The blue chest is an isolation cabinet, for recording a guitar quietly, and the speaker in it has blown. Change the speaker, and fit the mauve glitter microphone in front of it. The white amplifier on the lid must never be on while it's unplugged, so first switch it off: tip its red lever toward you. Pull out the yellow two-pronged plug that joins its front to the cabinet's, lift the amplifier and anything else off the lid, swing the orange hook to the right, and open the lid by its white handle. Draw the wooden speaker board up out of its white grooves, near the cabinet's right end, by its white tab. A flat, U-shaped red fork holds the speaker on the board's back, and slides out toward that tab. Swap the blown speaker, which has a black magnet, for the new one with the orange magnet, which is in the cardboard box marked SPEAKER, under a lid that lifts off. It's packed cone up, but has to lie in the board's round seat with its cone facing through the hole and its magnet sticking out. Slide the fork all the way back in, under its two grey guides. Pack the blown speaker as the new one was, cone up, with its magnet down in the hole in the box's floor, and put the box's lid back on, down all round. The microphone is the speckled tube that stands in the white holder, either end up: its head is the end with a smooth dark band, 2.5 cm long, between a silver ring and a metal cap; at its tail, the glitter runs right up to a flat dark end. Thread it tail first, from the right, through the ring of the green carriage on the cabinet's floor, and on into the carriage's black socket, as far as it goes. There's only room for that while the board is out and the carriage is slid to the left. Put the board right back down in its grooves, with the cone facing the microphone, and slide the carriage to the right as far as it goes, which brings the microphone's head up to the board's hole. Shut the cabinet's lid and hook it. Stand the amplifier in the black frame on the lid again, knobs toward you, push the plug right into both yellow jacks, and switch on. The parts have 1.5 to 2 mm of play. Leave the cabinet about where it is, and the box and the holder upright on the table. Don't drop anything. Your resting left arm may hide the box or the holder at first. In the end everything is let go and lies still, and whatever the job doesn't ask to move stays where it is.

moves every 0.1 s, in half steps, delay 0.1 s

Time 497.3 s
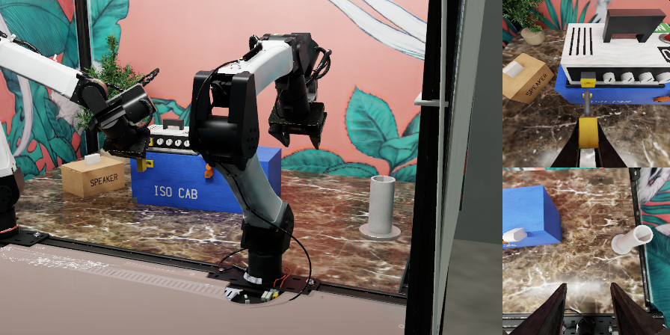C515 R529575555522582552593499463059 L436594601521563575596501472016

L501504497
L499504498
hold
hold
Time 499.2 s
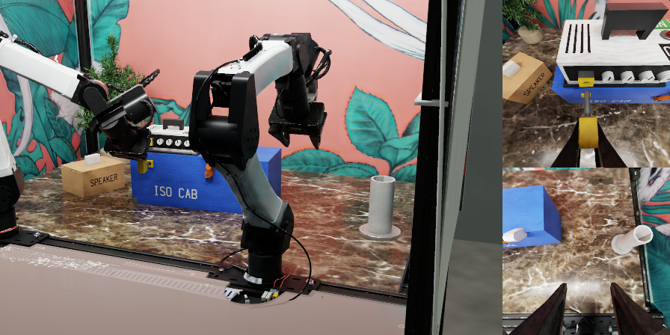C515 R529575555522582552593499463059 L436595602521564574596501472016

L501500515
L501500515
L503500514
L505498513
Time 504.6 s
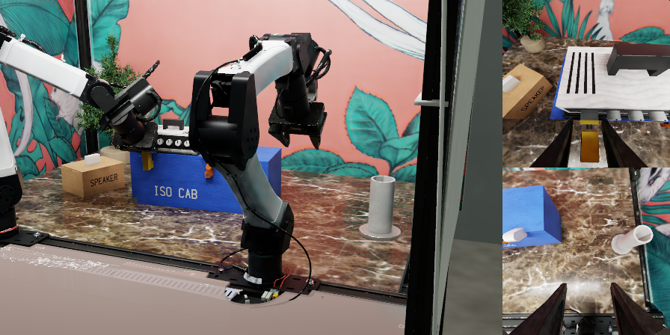C515 R529575555522582552593499463059 L439593612520561577597500474041

L496514489493504505500
L497512493494502502500
L498510494
L499506498
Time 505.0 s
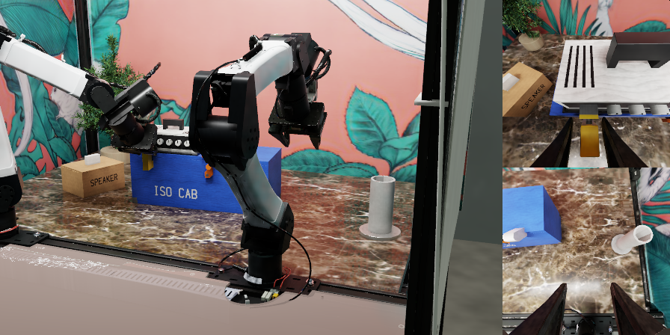C515 R529575555522582552593499463059 L438594611520563575596502473041

L497504499
L497504499
L498504501
hold
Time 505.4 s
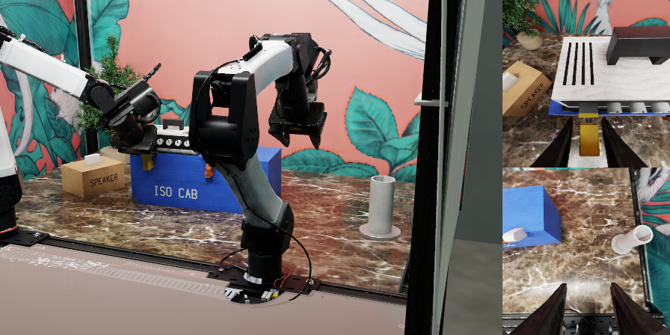C515 R529575555522582552593499463059 L438595611520563575596502472041

hold
hold
R464496539496464501495 L495484481
R426492577493426503495 L490470461
R393482613493396505494 L484454446
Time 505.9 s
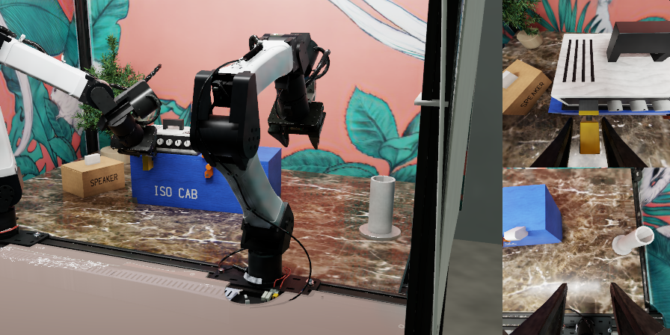C515 R525575558515584553597498475056 L438596607521565573596503471041

R378478629498384507494 L477434449505496496500
R370472630505382509494 L479436474507492495500
R364468628512382510494 L480454493507492495500
R362462627518384513494 L485470506506492500500
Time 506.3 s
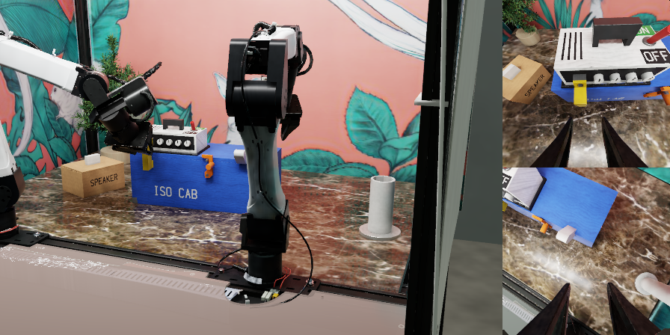C515 R508575580482587546595503531048 L437591600522566572595501469041

R361466625519386516494 L488474509506494498500
R362470620520390520495 L493474509507494497500
R360472610519394523500 L495472510507496495500
R359474602521398526500 L499474509507496495500
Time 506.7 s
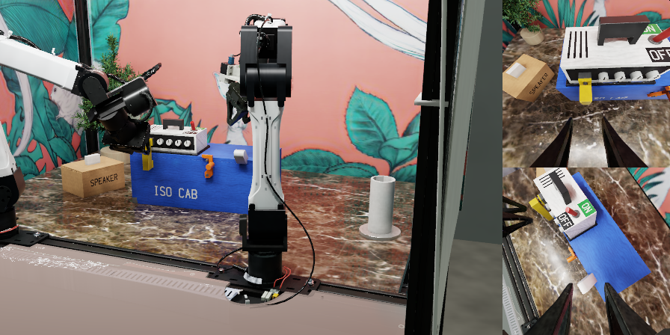C515 R491572601458583538570502572042 L436590600520566573596503471041

R358474594520402531500 L500478506505498496500
R398482547512430526500 L500488504
R437492498501456519500
R472496459490478512500
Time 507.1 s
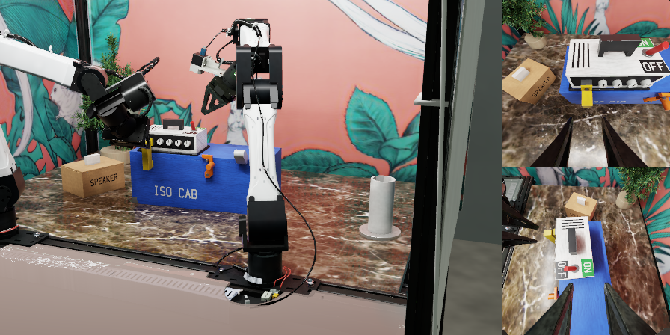C515 R473571621437574524533497594041 L436587601521563575596502472041

R481486467493486511500
R485486478495492510500
R487486482495494508500
R491488486496496508500
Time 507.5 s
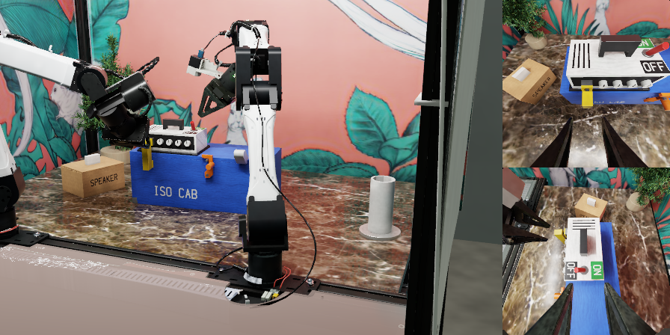C515 R472570618435573520529499596041 L436587601521563575596502472041

R492490490498496505500
R496500495
hold
R501504502
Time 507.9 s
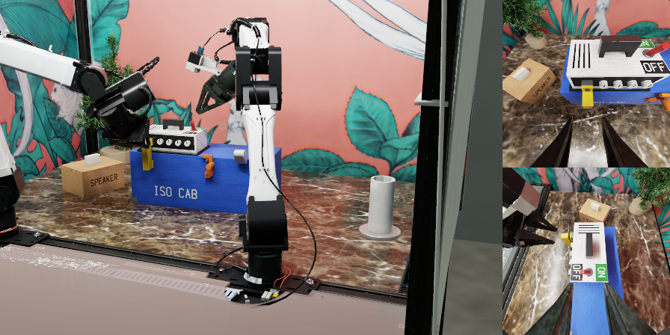C515 R471568616432571519527500596041 L436587601520563575596502472041

R501508504
R501508504
R500508504
R500508504
R501506504
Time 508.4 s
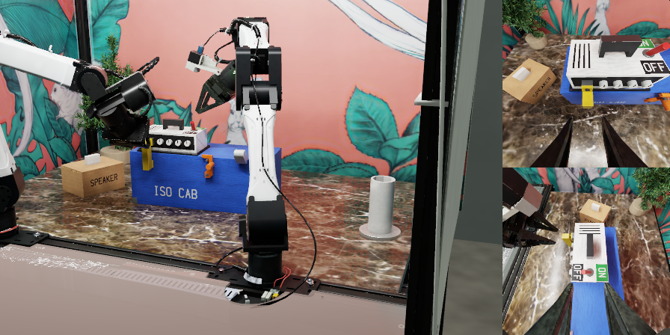C515 R471568616432571518527501596041 L436587601520563575596502472041

R501504504
hold
hold
hold
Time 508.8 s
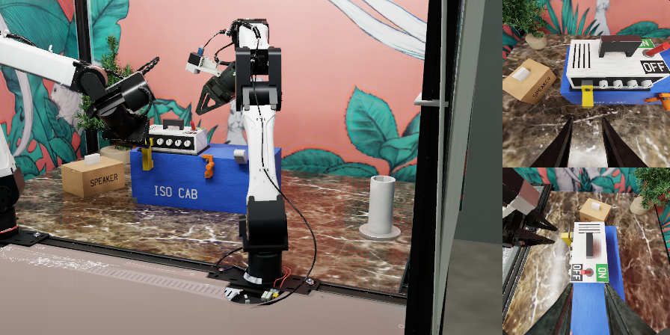C515 R471569616432571518527501596041 L436587601520563575596502472041

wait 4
R487520500
R472540500
R466552500
R465536503506502500500
R479500508513504500500
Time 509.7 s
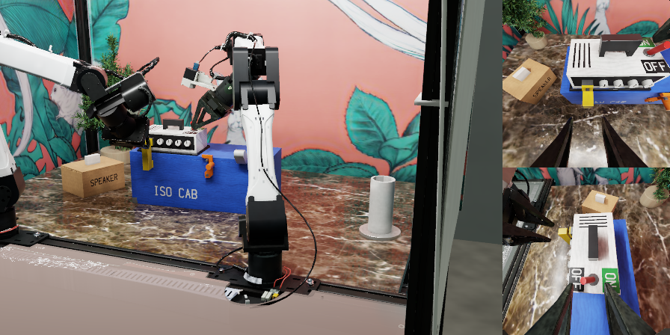C515 R466579616432572514525506597041 L436587601520563575596502472041

R491492505510504498500
R496492506506504498500
R501494508
R505494513
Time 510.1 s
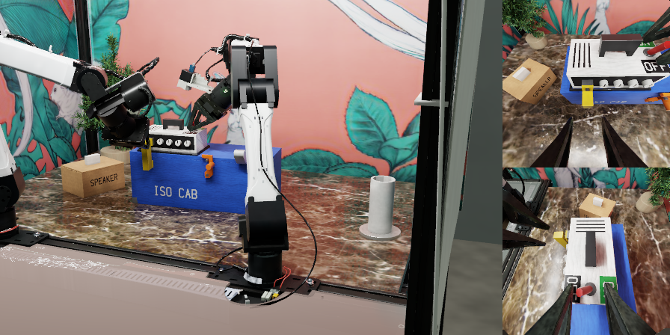C515 R465579618432571517526502597041 L436587601520563575596502472041

R507492519
R508494522
R509504512
R508502510
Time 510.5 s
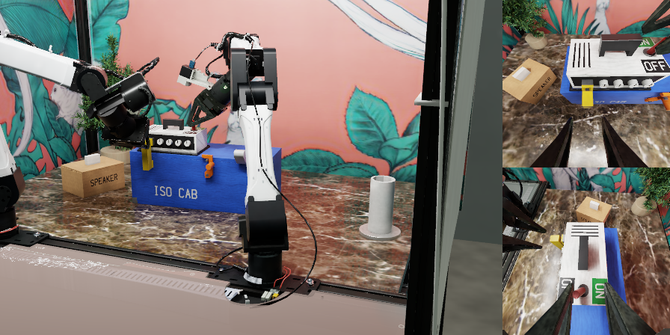C515 R465577621432571519526500597041 L436587601520563575596502472041

R510500509
R512498515
R512500515
R514504514
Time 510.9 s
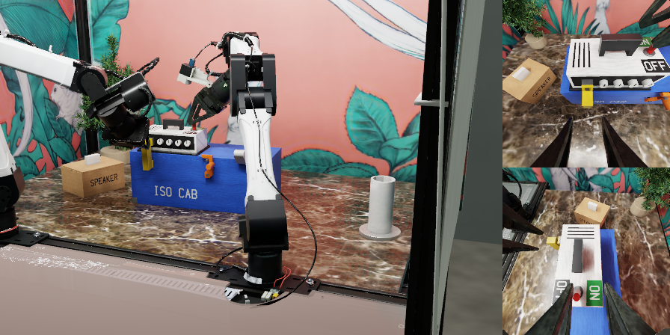C515 R464576623432571517526501597041 L436587601520563575596502472041

R514504510
R515506505
R514506503
R514506503
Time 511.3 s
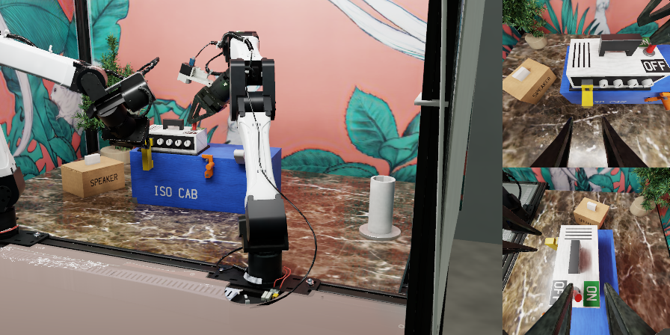C515 R465576624432571517526501597041 L436587601520563575596502472041

R514506503
R514506503
R514506503
R510506503
R507506502
R505506502
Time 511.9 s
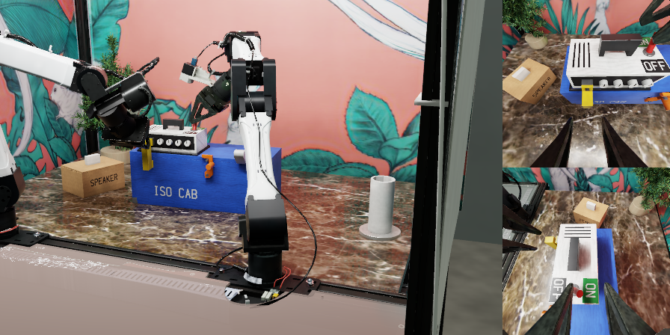C515 R466576624432571518526501596041 L436587601520563575596502472041

R503506501
R503506501
R503506501
R503506501
R503506501
R503506501
R503506501
R503504501
R503504503
R503502503
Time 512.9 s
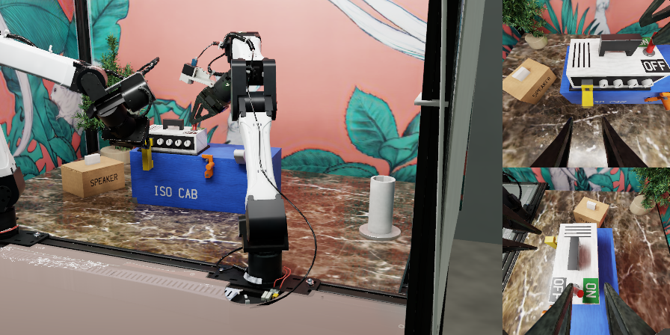C515 R466576624432571517526502596041 L436587601520563575596502472041

hold
R510484488
R519466471504500499500
R540446457504500500500
R555422447509500501500
R553412437513498506500
R537418422511494507500
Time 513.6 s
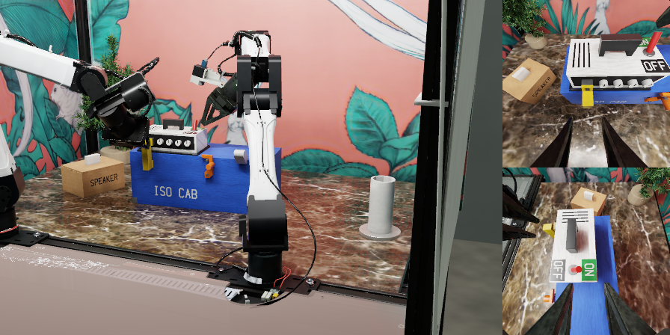C515 R477575622436574520531501595041 L436587601520563575596502472041

R519430420507490508500
R498440443508490510500
R494450451506490511500
R492456452504492511500
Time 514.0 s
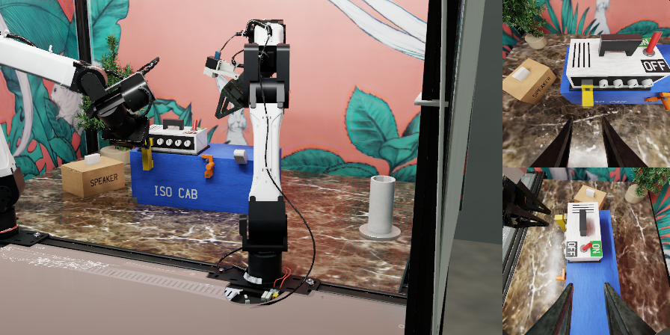C515 R483571615437575521530499595041 L436587601520563575596502472041

R494452451505492513500
R493446453507494512500
R488442457508492514500
R485446459506492515500
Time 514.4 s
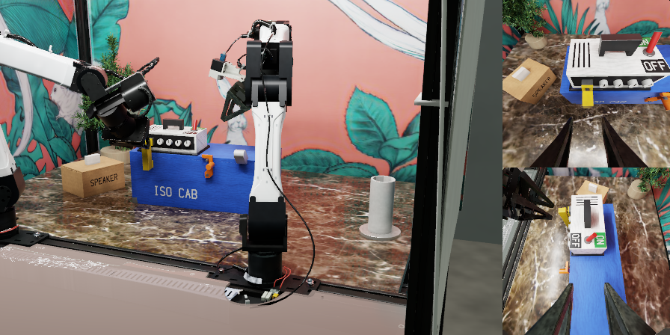C515 R487572612437575520530499596041 L436587601520563575596502472041

R483448460506492515500
R482448458504494516500
R480446458506494515500
R476444464506494515500
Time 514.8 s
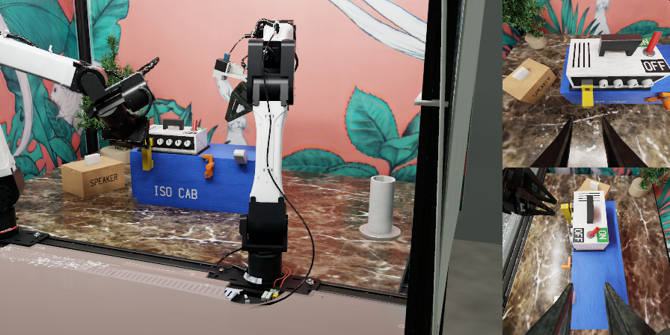C515 R489572609438576520529499596041 L436587601520563575596502472041

R471446468506494515500
R469448473506494515500
R469450473506494515500
R469450473506494515500
R469450473506494515500
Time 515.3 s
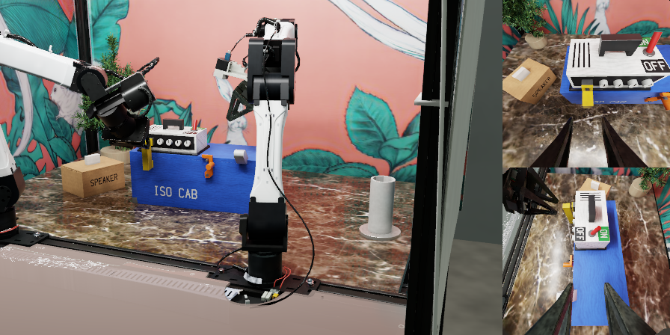C515 R490571608437575520529499596041 L436587601520563575596502472041

R470454477506494515500
R477466483503496514500
R483484494501496508500
R489496500
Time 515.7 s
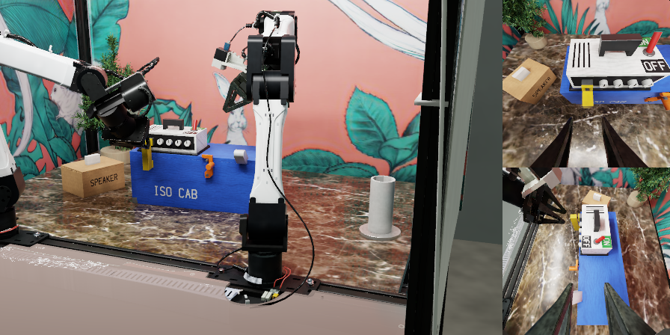C515 R487565605433571521528498596041 L436587601520563575596502472041

R494500502
R498502505
R500504506
R500506506
